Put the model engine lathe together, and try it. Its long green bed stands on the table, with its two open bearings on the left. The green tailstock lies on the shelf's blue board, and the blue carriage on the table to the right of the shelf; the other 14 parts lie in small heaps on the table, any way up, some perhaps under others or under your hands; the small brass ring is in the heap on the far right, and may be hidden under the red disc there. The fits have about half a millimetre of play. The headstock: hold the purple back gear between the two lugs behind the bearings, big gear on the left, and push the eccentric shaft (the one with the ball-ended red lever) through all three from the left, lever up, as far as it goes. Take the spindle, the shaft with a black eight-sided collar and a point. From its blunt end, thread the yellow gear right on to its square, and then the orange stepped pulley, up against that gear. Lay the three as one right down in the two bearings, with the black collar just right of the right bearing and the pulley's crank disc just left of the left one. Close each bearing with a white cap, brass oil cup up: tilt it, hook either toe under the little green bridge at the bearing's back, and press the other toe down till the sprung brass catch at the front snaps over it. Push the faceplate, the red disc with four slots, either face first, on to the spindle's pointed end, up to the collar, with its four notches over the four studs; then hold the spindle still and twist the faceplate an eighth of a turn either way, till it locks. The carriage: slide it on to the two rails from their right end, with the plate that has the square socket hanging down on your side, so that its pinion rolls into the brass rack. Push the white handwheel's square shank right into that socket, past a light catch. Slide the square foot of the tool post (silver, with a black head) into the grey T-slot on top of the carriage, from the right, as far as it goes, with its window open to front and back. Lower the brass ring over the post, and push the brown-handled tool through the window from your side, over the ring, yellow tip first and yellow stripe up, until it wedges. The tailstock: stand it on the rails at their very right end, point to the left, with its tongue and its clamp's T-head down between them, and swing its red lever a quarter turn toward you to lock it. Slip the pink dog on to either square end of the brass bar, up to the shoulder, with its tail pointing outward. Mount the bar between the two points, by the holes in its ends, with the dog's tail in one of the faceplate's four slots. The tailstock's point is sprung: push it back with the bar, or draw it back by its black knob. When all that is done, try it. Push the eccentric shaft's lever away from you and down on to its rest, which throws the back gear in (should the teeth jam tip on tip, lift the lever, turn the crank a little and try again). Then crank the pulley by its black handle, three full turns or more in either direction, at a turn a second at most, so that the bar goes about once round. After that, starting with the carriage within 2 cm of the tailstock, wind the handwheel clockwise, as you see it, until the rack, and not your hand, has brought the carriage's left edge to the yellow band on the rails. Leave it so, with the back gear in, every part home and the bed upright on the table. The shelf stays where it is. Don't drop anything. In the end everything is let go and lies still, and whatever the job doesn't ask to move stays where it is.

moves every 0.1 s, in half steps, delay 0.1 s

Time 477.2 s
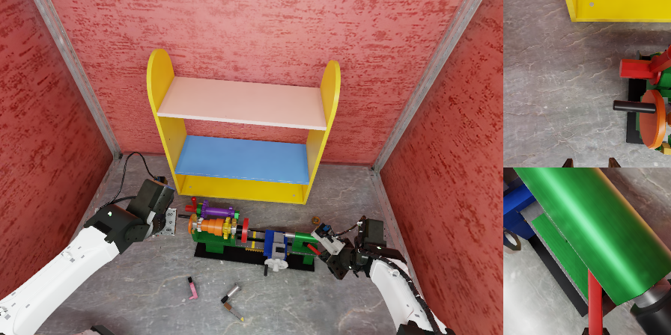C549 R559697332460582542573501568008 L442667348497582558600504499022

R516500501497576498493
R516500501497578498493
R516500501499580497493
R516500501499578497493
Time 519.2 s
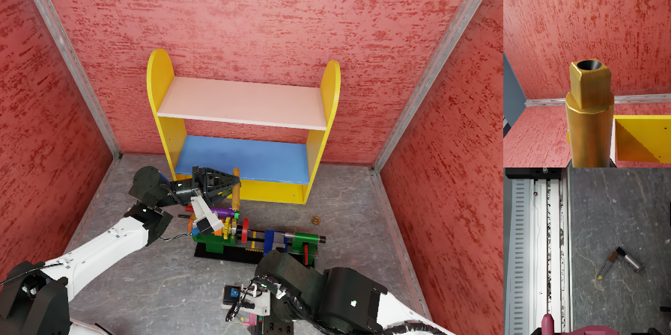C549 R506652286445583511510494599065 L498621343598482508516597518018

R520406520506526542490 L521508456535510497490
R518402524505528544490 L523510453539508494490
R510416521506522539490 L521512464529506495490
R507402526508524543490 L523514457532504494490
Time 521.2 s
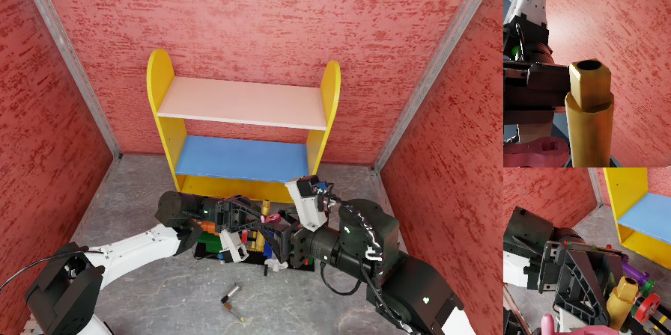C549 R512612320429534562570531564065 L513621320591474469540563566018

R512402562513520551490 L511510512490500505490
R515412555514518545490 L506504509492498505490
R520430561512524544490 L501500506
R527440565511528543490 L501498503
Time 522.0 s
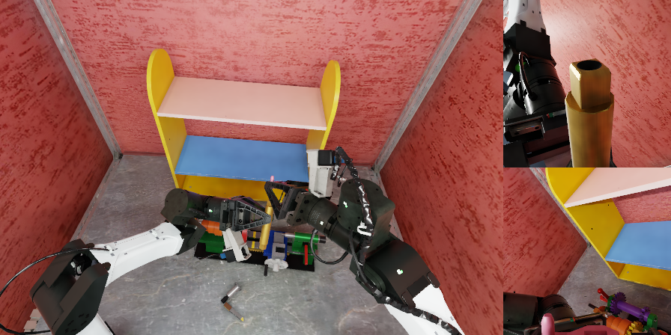C549 R516610336438522575573552544065 L515623322592476471538568563018

R495488516511512516490 L498494499
R493474503515506514490 L497494498
R493466496517502514490 L498494496
R495460492519502512490 L498494496
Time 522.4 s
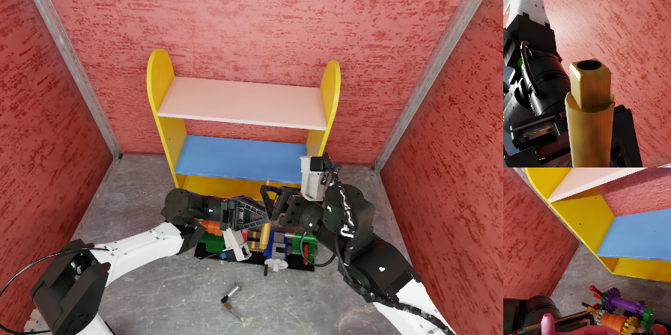C549 R513617337440526576574555539065 L515623322592475471538568563018

R498456489520502513490 L498494496
R500454488520500513490 L498494496
R500454488520500513490 L498496496
R500452488520500513490 L498496499
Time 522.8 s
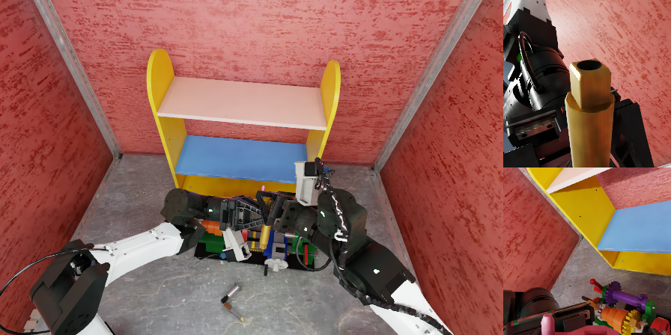C549 R512620336440528575574554539065 L515622322592475471538567563018

R499450490520500513490
R501450491520500513490
R503452492519500512490
R503452492519500512490
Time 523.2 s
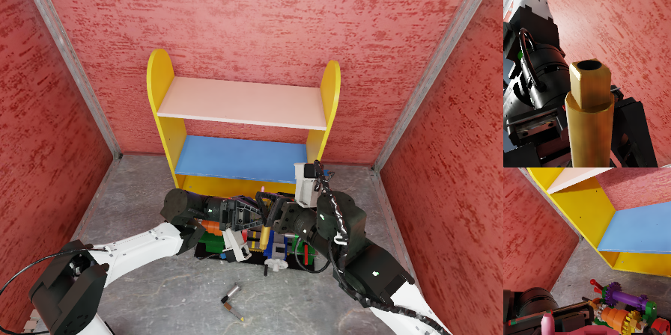C549 R512620336440526576574554540065 L515622322592475471538567563018

R503452492519500512490
R503452492519498512490
R502454494517498511490
R501460498513500509490
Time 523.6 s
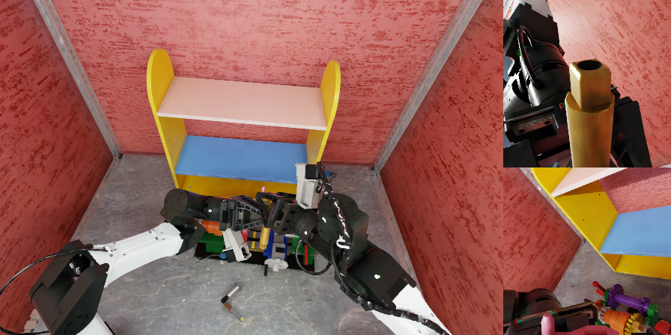C549 R512617335439522576573554542065 L515622322592475471538567564018

R499472502510500506490
R500484504505500503490
R499490502
R501496503
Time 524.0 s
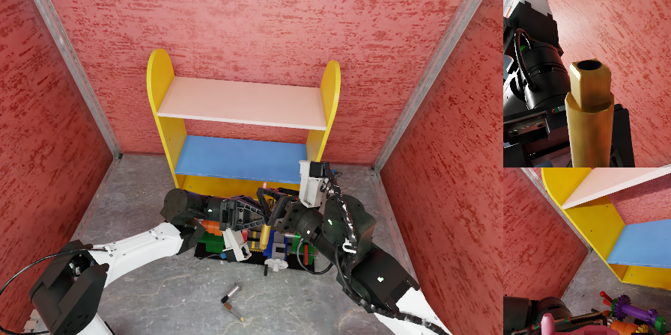C549 R512614335439517577571555544065 L515622322592475471538567564018

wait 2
R501502498
R500506496498502499490
R503508492
R502512489497502498490
R505512492
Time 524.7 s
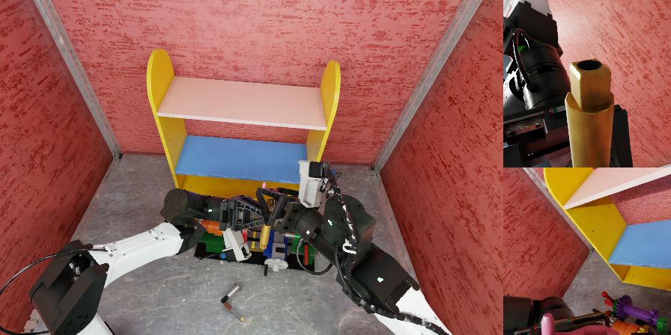C549 R511614334438517577571555545065 L515622322592475471538567564018

R506514494495504497490
R506516499495504497490
R506518499495504497490
R506518499495504497490
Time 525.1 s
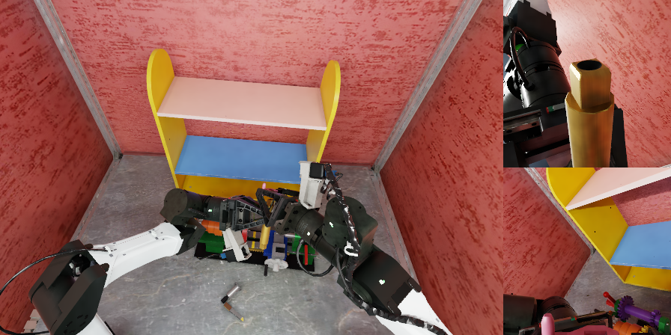C549 R511613334438517577570555545065 L515622322592475471538567564018

R506518499495504497490
R504518498495502497490
R503516499495502497490
R503512499
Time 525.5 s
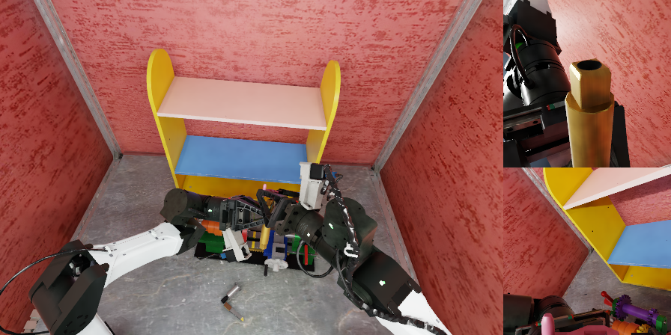C549 R512614334439518577572554544065 L515622322592475471538567564018

R500508500
hold
hold
hold
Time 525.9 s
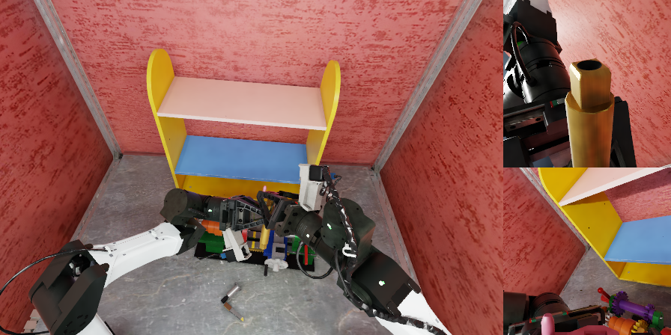C549 R512616334440519577572554543065 L515622322592475471538567564018

hold
R502496501
R503496499
R503496499
R503496499
R502494501
R502494501
R502494501
R500494500
R500494500
R500494500
R500494500
R500494500
R500494500
R500494500
R500494500
R500494500
R500496500
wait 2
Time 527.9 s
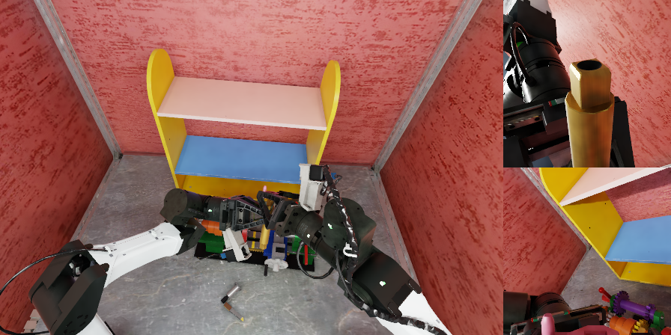C549 R512615333439519577572555543065 L515622322592475471538567564018

hold
R498502496
R495506492
R495508490
R498512489
R498516489
R498522492
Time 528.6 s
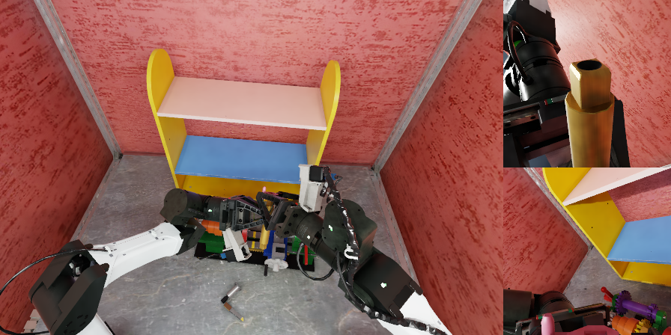C549 R512614332439518577571555544065 L515622322592475471538567564018

R498526496
R497524501
R497520501
R497520501
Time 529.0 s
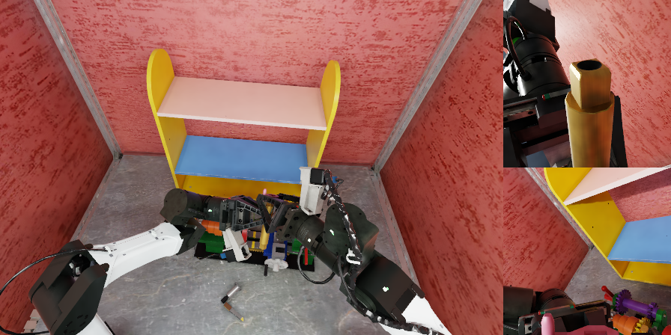C549 R512615331439518577571554544065 L515622322592475470539567564018

R497520501
R497520501
R497520501
R497518501
R497516501
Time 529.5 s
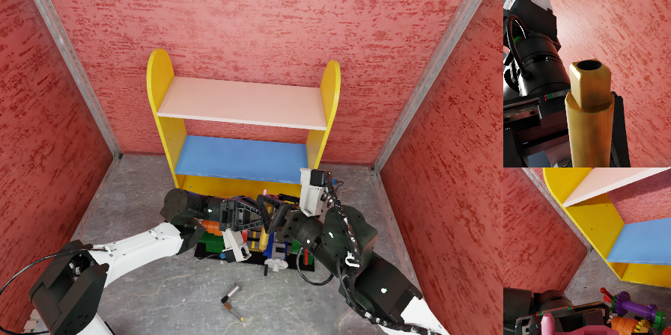C549 R512615332440517578572554543065 L515622321592475470539567564018

R498514499
R497512498
R497512498
R497512498
R498512499
R498510499
R498512499
R497512498
R497510498
R498510499
R498510499
R501506503
R503502507497500498490
R503502507
